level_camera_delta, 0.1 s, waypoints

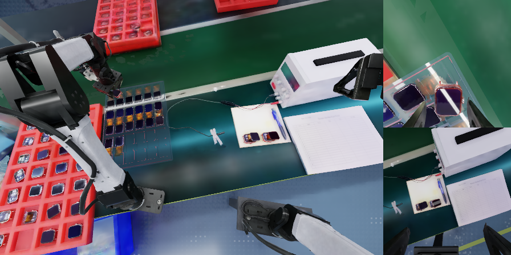R 308 250 171, 8 88 46, 99 -1 -16, 92. L -383 531 406, -23 97 7, 35 1 94, 49. Camera 547, -7 92 38, 100 7 0

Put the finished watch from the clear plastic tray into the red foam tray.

R500500500500500500501 L502506501500503499501
